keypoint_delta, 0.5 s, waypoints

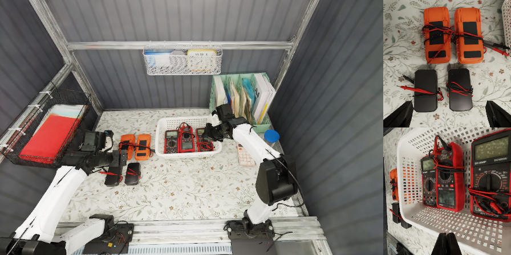R 60 693 506, -55 77 32, 82 57 3, 0. L -347 688 382, -1 86 52, 100 0 3, 85. Camera 873, 0 78 63, 100 0 0

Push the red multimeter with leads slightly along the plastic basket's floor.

R458537581632560479639536481 L500500500504500500496500500
